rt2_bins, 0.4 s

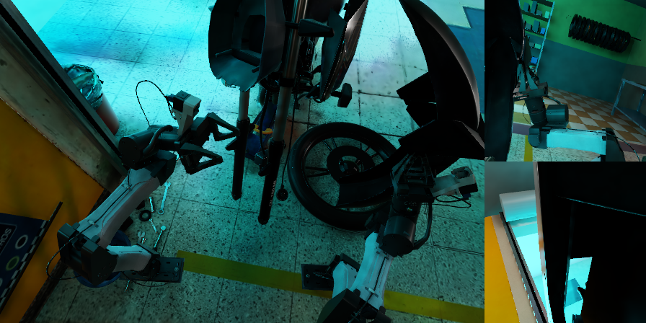R 186 -351 812, 49 15 86, 86 -24 -45, 9. L 190 37 807, -25 -93 27, -90 32 28, 92. Camera -105 -13 1268, 49 3 -87, 5 -100 -1

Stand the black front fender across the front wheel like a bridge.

0 151 114 101 114 153 104 255 128 128 128 129 129 128 0
